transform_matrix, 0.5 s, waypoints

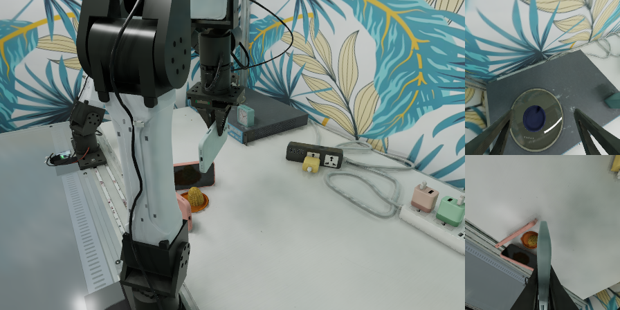R 225 -98 180, 5 9 -99, 64 -76 -3, 12. L 550 386 187, 70 -33 -63, -43 -90 0, 89. Camera -59 -598 432, 48 74 -48, 84 -54 0
right matrix: 0.763 0.644 0.055 0.225 0.639 -0.764 0.088 -0.098 0.098 -0.032 -0.995 0.180; gripper: 0.012
left matrix: 0.571 -0.430 0.699 0.550 -0.275 -0.903 -0.331 0.386 0.774 -0.003 -0.634 0.187; gripper: 0.089

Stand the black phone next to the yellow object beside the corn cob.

right matrix: 0.744 0.668 0.007 0.213 0.668 -0.744 -0.007 -0.119 0.001 0.010 -1.000 0.163; gripper: 0.000
left matrix: 0.641 -0.411 0.648 0.553 -0.287 -0.912 -0.295 0.402 0.712 0.003 -0.703 0.152; gripper: 0.088
